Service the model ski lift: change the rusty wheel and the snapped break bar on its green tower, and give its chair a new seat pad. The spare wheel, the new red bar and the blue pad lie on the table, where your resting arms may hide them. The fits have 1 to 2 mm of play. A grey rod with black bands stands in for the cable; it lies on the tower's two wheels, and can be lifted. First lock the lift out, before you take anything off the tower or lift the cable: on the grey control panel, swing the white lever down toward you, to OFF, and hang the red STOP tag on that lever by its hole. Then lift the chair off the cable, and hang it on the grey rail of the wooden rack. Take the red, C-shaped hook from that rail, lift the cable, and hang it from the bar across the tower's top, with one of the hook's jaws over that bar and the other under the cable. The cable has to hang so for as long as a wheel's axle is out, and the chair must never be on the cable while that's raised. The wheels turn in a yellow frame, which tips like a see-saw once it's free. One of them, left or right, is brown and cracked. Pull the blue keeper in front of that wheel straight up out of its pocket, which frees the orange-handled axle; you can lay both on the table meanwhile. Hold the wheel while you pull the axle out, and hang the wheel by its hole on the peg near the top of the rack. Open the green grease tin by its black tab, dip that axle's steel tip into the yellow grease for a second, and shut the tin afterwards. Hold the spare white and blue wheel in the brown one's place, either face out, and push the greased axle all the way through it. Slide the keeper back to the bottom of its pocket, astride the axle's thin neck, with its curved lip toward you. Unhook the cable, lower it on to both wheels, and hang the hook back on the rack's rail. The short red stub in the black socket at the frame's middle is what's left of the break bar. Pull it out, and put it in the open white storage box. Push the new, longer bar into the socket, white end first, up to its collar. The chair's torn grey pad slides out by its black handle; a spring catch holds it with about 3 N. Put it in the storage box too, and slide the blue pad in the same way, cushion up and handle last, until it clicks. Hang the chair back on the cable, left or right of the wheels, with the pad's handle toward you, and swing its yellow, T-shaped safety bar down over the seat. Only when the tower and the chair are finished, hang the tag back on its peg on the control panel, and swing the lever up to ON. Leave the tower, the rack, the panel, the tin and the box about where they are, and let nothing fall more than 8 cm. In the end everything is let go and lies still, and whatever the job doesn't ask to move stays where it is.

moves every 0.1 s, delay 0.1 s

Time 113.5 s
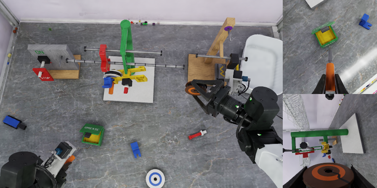C570 R544656314427528562523596484064 L447676259532583545578504437015

R540483525488493498500 L504500495498503498490
R542484532489494500500 L504500495498502498490
R538483538493495501500 L504500495498502498490
R534480541497496502500 L504500495497502498490
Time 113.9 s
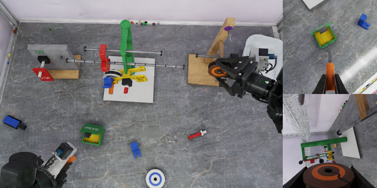C570 R560646327427533560526595480064 L447676259533583546577504437015

R518493533497496502500 L504501495497502498490
R505506524495497503500 L504501495497502498490
R495507513495497502500 L504502495497501498490
R493500511498497502500 L504501495497501498490
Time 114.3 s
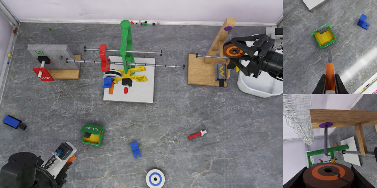C570 R567643337427532560525595480064 L447676259533583546577504436015

R493494507 L504502495497501498490
R494494504 L503502495497501498490
R494499501500497501500 L503501496497501498490
R493500500500496502500 L503501496497501498490
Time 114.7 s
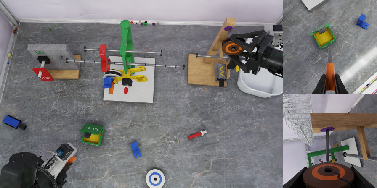C570 R566642339427532560525595480064 L447676258533583545577504436015

R493500500500496502500 L503502495497500498490
R494500500500496501500 L503502495497501498490
R495500500500497501500 L503502496497501498490
R495500500500497501500 L502502496497500498490
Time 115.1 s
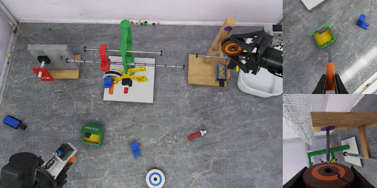C570 R566642339426532559525595480064 L447676258534583545576504436015

R495501500500497501500 L502502496497500498490
R495501501500497501500 L503502495497501498490
R495500501500497501500 L503502495497501498490
R495500500500497501500 L503502495497501498490
R495500500500497501500 L502502496497500498490
R495501501500497501500 L502502496497500498490
R495500501500497501500 L502501496497500498490
R495501500500497501500 L503501496497501498490
R495501500500497501500 L503501496497501498490
R495501500500497501500 L502501496497500498490
R495500501500497501500 L502501497
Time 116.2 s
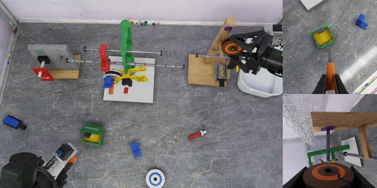C570 R566642339426532559525595480064 L448676258534583545576503435015

R495500501500497501500 L502501497
R496501501 L502501497
R497502501 L502501497
R497502501 L502501497
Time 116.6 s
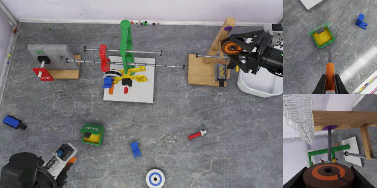C570 R565642339425531559525595481064 L448676258534583544576503435015

R497502501 L501501497
R497502501 L501501497
R497502501 L502501497
R497502501 L501501498
R497502500 L501501498
R498501500
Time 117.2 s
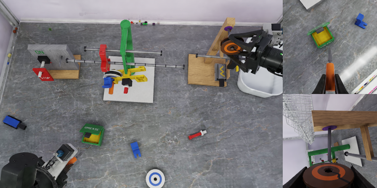C570 R565642339425531558525595481064 L448676258535583544576503435015

L501501498
L501501498
L501501498
hold
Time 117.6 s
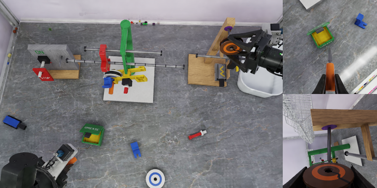C570 R565642339424531558525595481064 L448676257535583544576502435015

hold
hold
hold
hold
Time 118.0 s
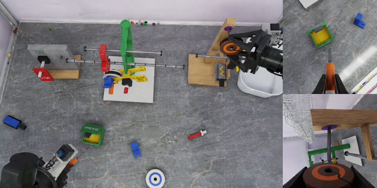C570 R565642339424531557525595481064 L448676257535583543576501435015

hold
R500502503
R499503507
R499503507
R499501504
hold
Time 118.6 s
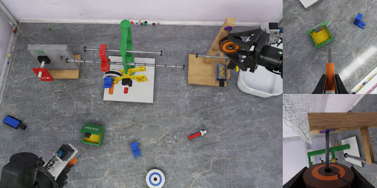C570 R564644340424531557525595480064 L448676257535583543576501435015

R501498501
R501498501
R500497501
R500498501
R501498501
R501498501
R500498501
R500498501
hold
hold
R501498501
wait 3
R501498502
R501498504
R501499506
R501502507
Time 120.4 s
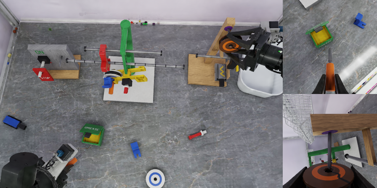C570 R564642341424531557525595482064 L448676257535583543576501435015

R501505508
R501505509
R500503507
R500503507
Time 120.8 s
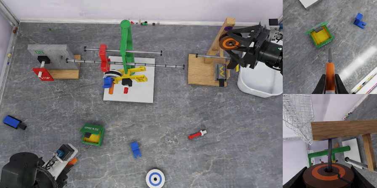C570 R565643344424531557525595482064 L448676257535583543576501435015

R500503508
R501503508
R501503508
R501504508
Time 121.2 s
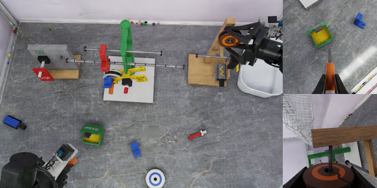C570 R565643346424530557525595483064 L448676257535583543576501435015

R501503507
R501504508
R501504508
R501504507
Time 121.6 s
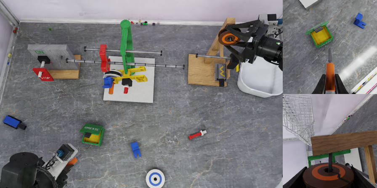C570 R565644348424530557525595483064 L448676257535583543576501435015

R500503505
R500503502
R500503501
R501503501
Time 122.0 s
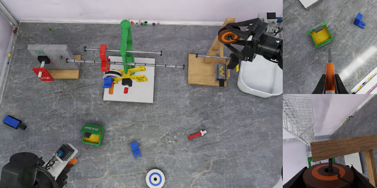C570 R565644349424530557525595483064 L448676257535583543576501435015

R501503501
R501503501
R501503501
R501503501
R501503501
R501503501
R501502501
R500502500
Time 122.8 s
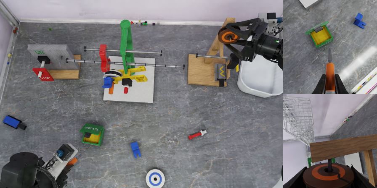C570 R565644349424531557525595482064 L448676257535583543576501435015

hold
hold
hold
R500500500500500500521 L501500514499499503490
R500500500500500500521 L502499528499497506490
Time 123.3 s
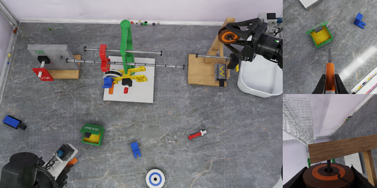C570 R565644350424531557525595481067 L448676257535584542576501435015

R505493484502499500514 L506501539496498508490
R510486468504498500500 L510503544495500509490
R515487456503498499500 L508506541498500506490
R517483451503499498500 L505509537502501504490
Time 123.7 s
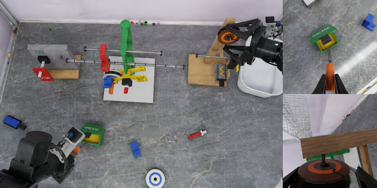C570 R566646344424532556524595479083 L450679269526591532577501436015

R511488450502501496500 L502518523502501502490
R501500448499501494500 L502523514502502501490
R483514442494499492505 L501527507
R472521439492498489505 L500529502
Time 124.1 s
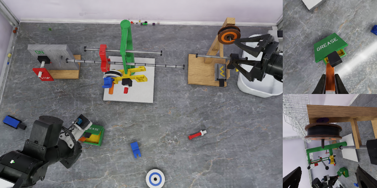C570 R568644330426536557528593477085 L452685275525591532577501436015

R464525436490497487500 L500525500499502501490
R464527435489498487500 L500524498498502501490
R469528437488500486500 L499518497
R473531438486502486500 L499513495
